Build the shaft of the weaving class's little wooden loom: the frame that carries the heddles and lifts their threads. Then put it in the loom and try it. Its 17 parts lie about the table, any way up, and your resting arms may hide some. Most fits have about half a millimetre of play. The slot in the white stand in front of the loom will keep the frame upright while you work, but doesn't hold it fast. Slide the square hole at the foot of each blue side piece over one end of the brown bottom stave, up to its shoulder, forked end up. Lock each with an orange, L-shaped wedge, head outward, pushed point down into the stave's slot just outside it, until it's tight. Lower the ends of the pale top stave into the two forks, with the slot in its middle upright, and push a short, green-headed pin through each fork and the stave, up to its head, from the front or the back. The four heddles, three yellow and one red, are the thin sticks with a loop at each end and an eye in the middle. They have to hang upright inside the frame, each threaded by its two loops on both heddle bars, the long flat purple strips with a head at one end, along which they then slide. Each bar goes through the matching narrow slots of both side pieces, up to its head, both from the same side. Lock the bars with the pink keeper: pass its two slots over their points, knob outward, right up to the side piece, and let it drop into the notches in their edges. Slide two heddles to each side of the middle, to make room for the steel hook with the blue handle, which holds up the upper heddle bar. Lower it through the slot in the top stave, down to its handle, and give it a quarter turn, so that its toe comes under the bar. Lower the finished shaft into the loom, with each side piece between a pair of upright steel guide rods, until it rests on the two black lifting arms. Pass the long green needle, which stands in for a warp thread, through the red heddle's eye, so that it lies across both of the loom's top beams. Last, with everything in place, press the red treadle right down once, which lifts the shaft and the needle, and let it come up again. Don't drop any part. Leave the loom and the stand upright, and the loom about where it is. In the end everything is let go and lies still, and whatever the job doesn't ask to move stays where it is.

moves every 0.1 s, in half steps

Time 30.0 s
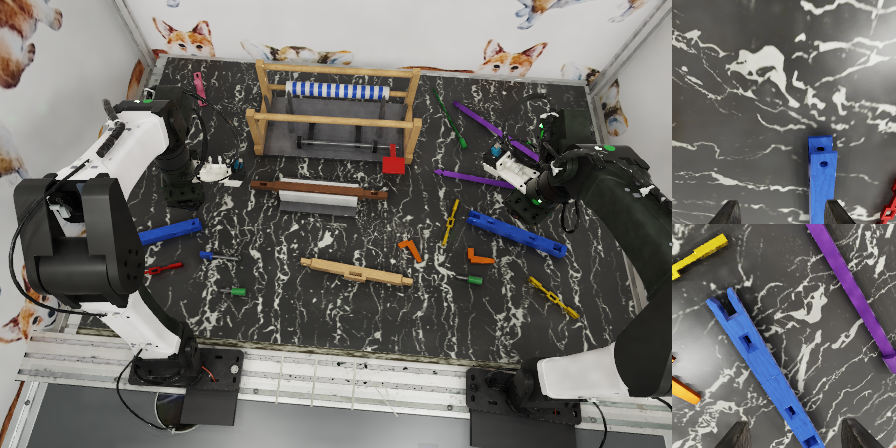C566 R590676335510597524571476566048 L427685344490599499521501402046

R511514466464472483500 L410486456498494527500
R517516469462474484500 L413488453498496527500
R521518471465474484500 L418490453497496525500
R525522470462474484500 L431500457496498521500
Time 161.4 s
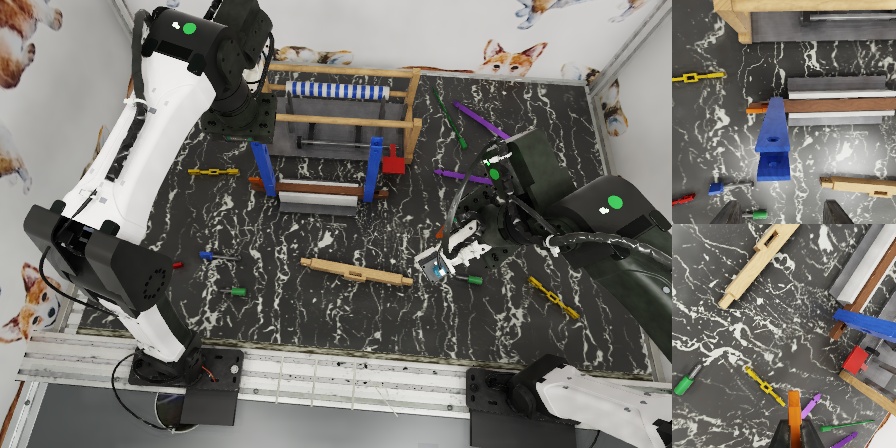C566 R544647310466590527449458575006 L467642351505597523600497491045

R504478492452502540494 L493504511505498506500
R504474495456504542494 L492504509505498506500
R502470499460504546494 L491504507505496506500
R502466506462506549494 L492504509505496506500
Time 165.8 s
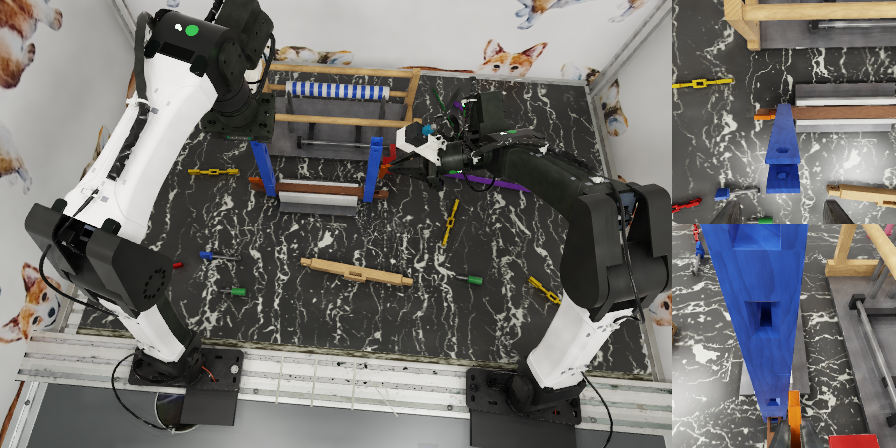C566 R527671354413547512509492599006 L466643353502597525600500491045

R493532478483496501494
R493532478481496502494
R493532478481496502494
R493532478481498502494
R493532478484498502494
R493530478484496502494
R493530478483496501494
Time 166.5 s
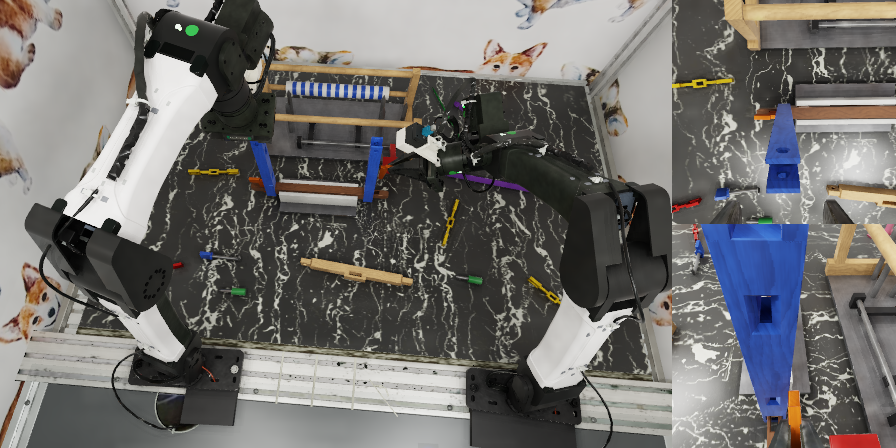C566 R527671354413547512510492599006 L466643353502597525600500492045

R493528478483496501494
R493528478481496502494
R493528478481496502494
R493528478481496502494
R493528478481496502494
R491528479482496503494
R492524481484498502494
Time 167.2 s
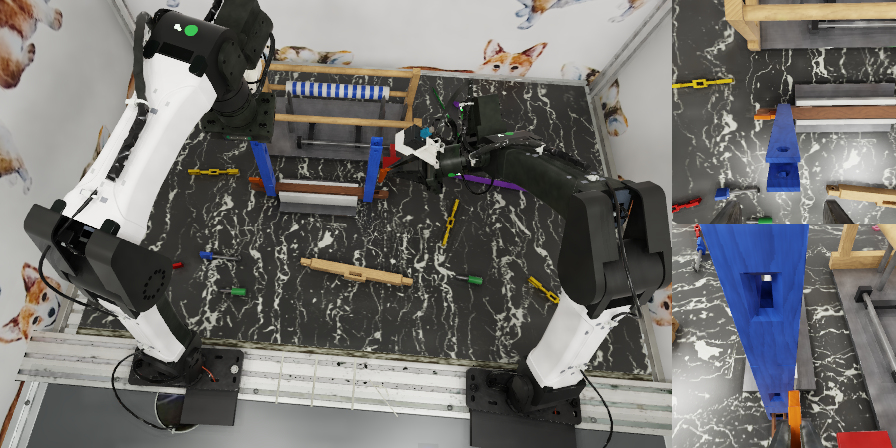C566 R527674353413548510509496599006 L466642352502597526600500492045

R492512483490498503494
R495506484492498503494
R496506485492498503494
R496504485492498503494
R495504486492498503494
R495504486492498503494
R495504486492498503494
R496504485492498503494
R496504485492498503494
R497504487492498503494
R496502488492498503494
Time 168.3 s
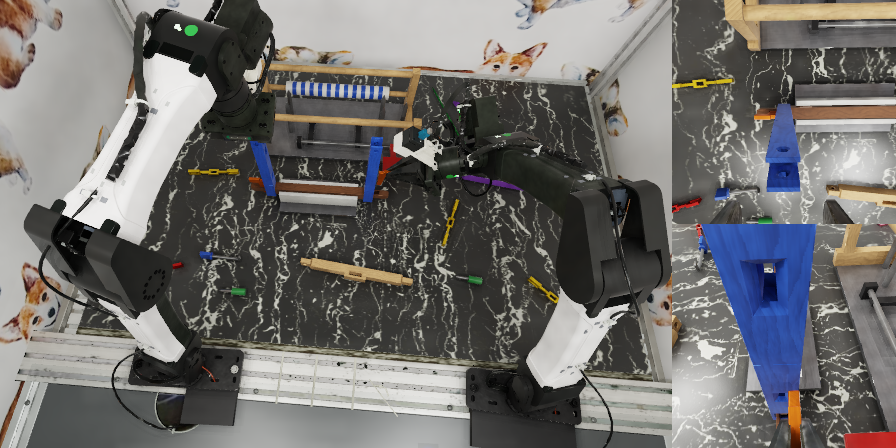C566 R527675352413548510509497600006 L466642352502597526600500492045

R496502488495498504494
R496502488495498504494
R496502488495498504494
R497502490495498504494
R495500491495498504494
R495500491495498504494
R497498492
R496496495498498504494 L502502499
R495500494 L504508505
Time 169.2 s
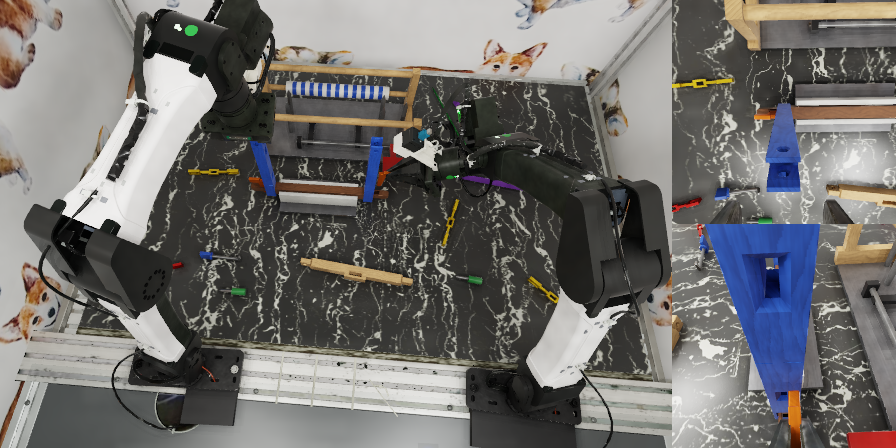C566 R527675352413548509509498600006 L466643352502597525600500492045

R495502494498496504494 L505514509503500498500
R495508494499496506494 L504524515
R494514492496496505494 L505532519505500496500
R494518492496496505494 L507530522506500495500
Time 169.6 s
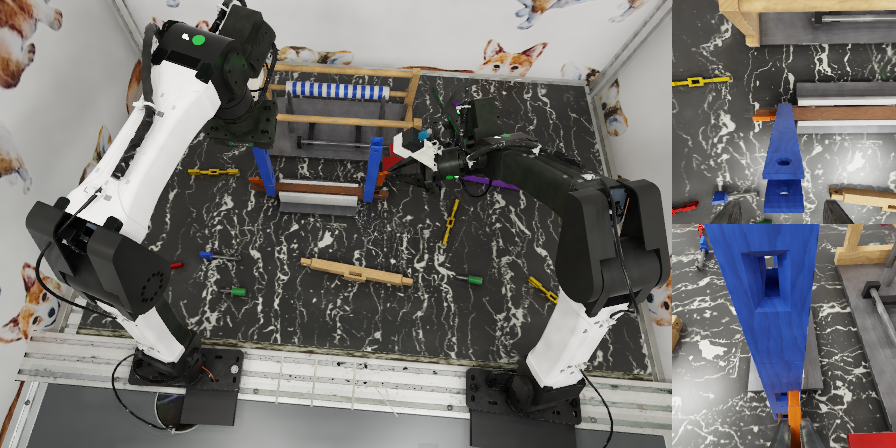C566 R526675352413548509509498600006 L466648353502597524600500492045

R494522492 L508524524508500497500
R495520491 L507518522508500497500
R494516492 L506512521508500497500
R495512491 L504512515
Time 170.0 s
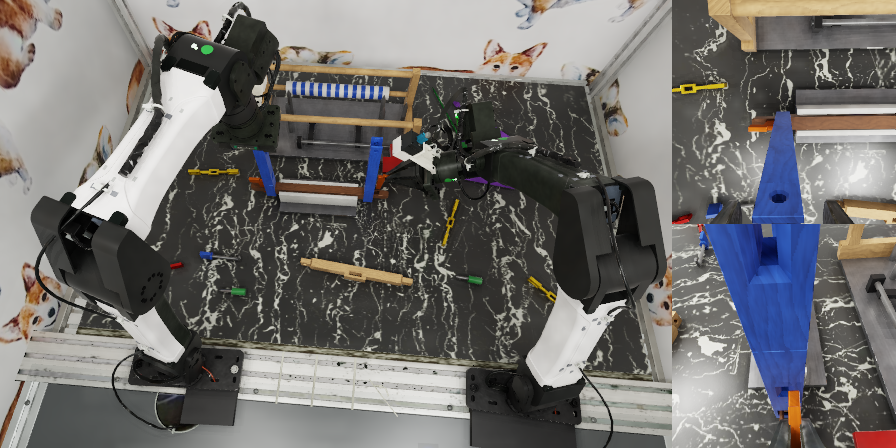C566 R526678352413548508509499600006 L467652354502597525600500492045

R494512492 L501512512503500498500
R495512491 L499512508
R495514491 L499512508502500499500
R495512491 L501508507
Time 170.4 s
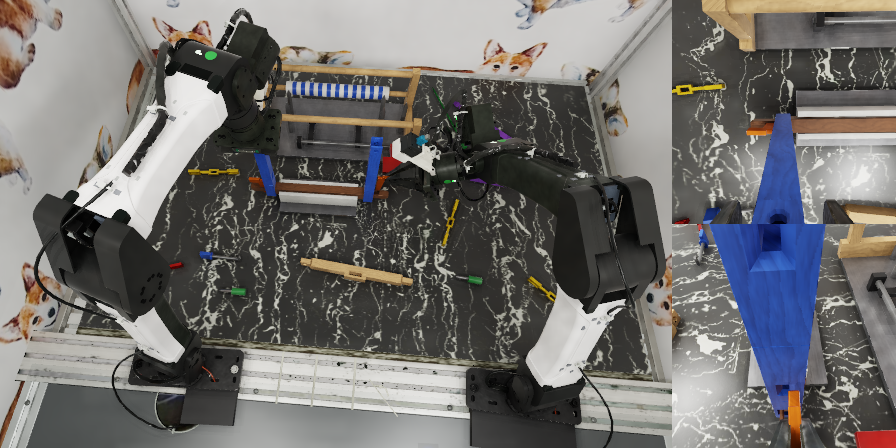C566 R526679352413548508509499600006 L467654354502597525600500492045

R495510491 L501502507
R494506492 L501500507
R494506492 L501500507502500499495
R494506492 L499500506502500499495
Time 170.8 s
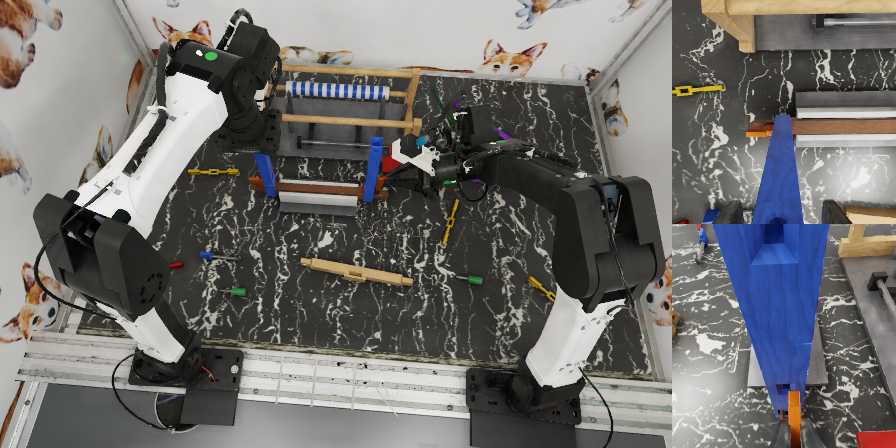C566 R526679352413548508509498600006 L467654355502597525600500492042

R497506492 L499500506
R497506492 L499500506
R497506492 L499500506
R497506492 L499500506
R497506492 L499500506502500499493
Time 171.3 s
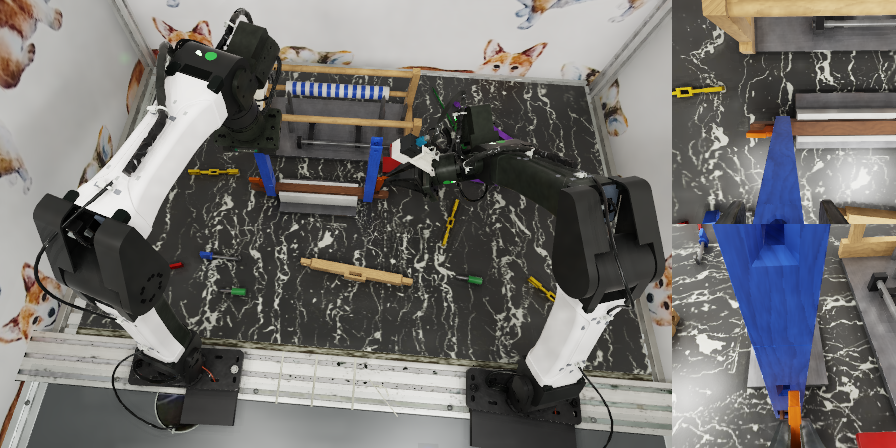C566 R526679352412548508509498600006 L467654355502597526600500492039

R497506492 L500500503500500500493
R497506492
R498504494
hold
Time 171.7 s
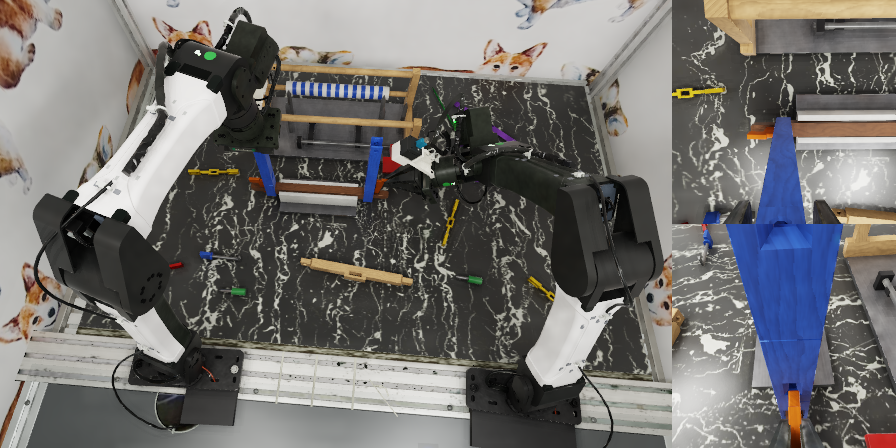C566 R526680351412547507508500600006 L467654355503597526600500492034

hold
L500502500499502498494
L501502502499502498494
L501502502
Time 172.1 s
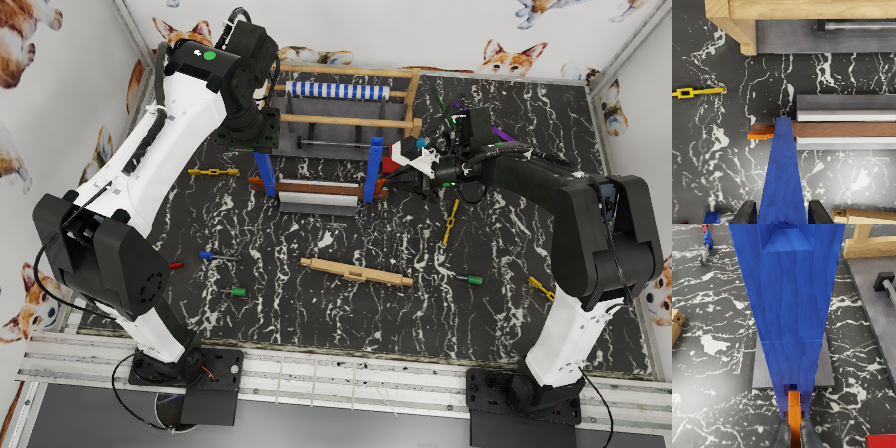C566 R526680351412546507508500600006 L466654355503597526600499492029

hold
hold
hold
L500500500500500500471
L500500500500500500471
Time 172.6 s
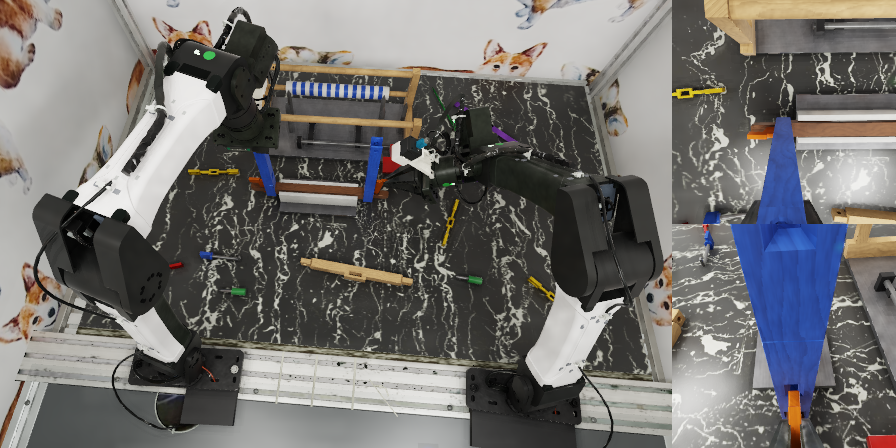C566 R526680350412546507508500600006 L466654355503597526600499492019

L500500500500500500481
L500500500500500500480
L500500500500500500480
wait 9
R500502500
R499506498
R499508498
R498510501
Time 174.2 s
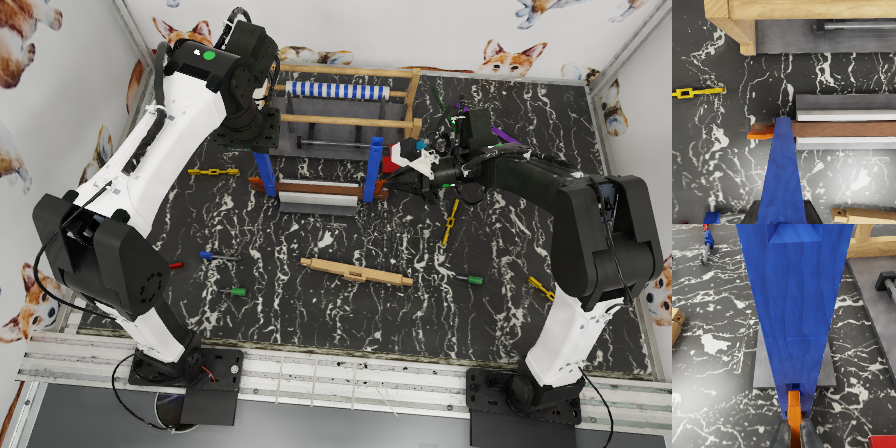C566 R526680350412546507507499600006 L466654355503597526600499492020

R500512503499500498494
R500516503498502497494
R500518503
R501518504498502494494
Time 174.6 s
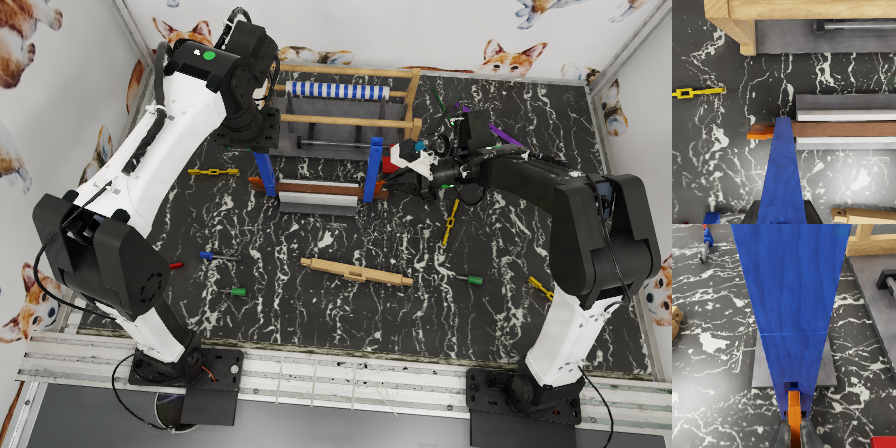C566 R525681350412546507507499600006 L466654355503597526600499492020

R501514502499502496494
R501510502499502498494
R501508502
R501506502
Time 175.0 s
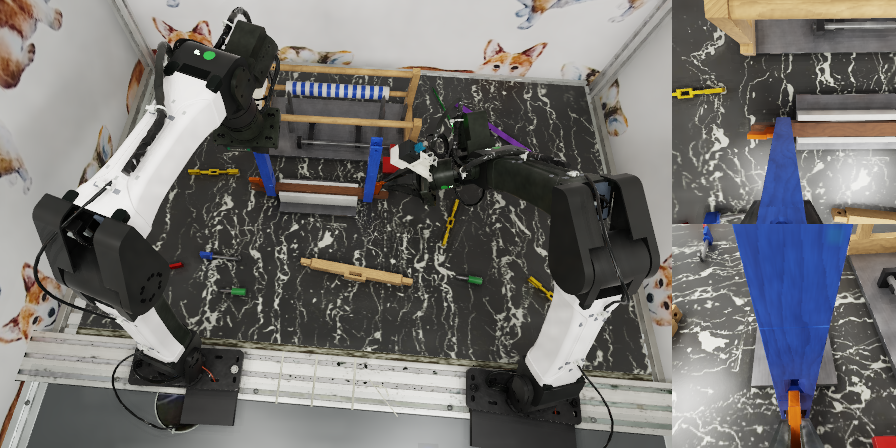C566 R525682350412546507507499600006 L466654355503597526600499492020

R501506502
R501506502
R501506502
R501506502
R501506502
R501506502
R501504502
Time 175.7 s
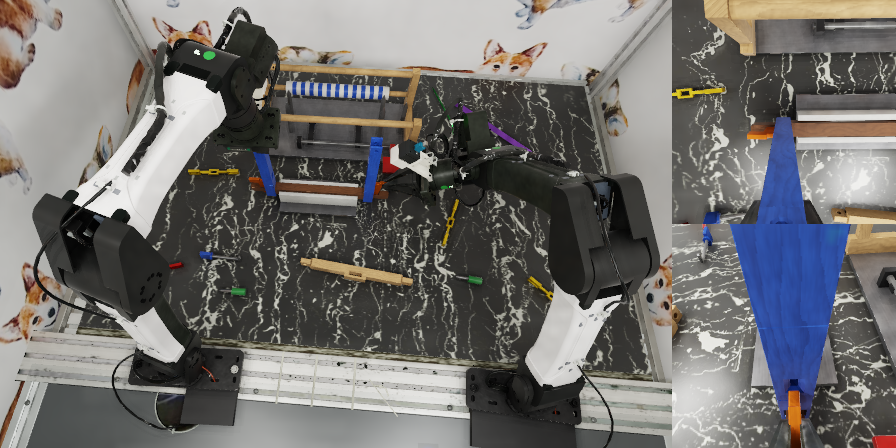C566 R525682350412546507508500600006 L466654355503597526600499492020

R501504502
R501504502
R501504502
R501504502
R500504500
hold
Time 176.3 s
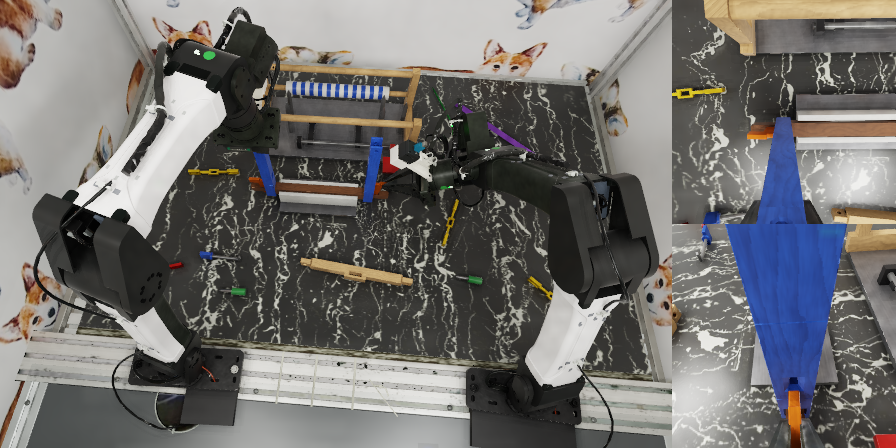C566 R525683350412546507508500600006 L466654355503597526600499492020

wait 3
R501502502 L500502500
R503506500 L502504499
R501508502500500497494
R502510503
R504516502501502494494
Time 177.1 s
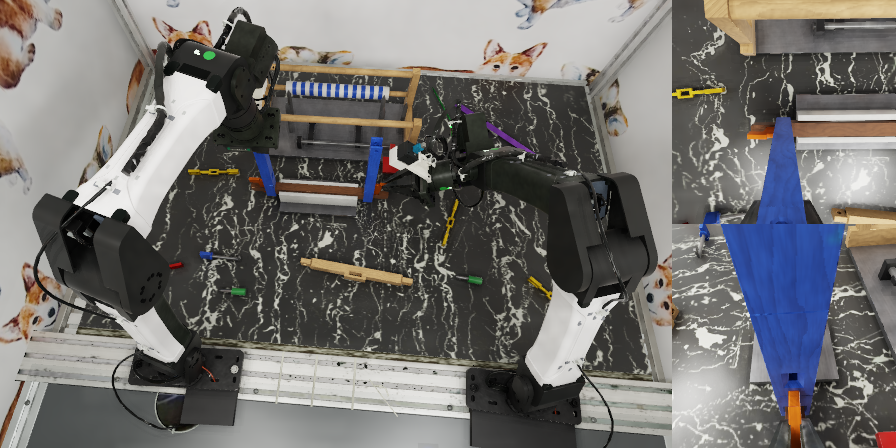C566 R526684350412548507508501600006 L466654355503597526600499492020

R506520501499502493494 L502504499
R506522498499502493494 L502504499497500500490
R509528498498502491494 L502504499
R509526498497502492494 L502504499
